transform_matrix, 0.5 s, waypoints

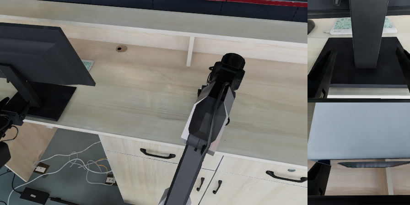R 430 -535 49, 47 -5 -88, 10 100 0, 95. L 370 160 101, 98 -18 -3, -19 -98 -2, 78. Camera -124 -321 690, 64 1 -77, 0 -100 -1
right matrix: -0.878 0.095 0.469 0.430 0.082 0.995 -0.049 -0.535 -0.471 -0.004 -0.882 0.049; gripper: 0.095
left matrix: 0.031 -0.185 0.982 0.370 -0.022 -0.983 -0.185 0.160 0.999 -0.016 -0.035 0.101; gripper: 0.078

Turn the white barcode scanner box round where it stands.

right matrix: -0.877 0.092 0.472 0.431 0.080 0.996 -0.045 -0.534 -0.474 -0.002 -0.880 0.048; gripper: 0.094
left matrix: 0.030 -0.186 0.982 0.370 -0.023 -0.982 -0.185 0.160 0.999 -0.017 -0.033 0.102; gripper: 0.079
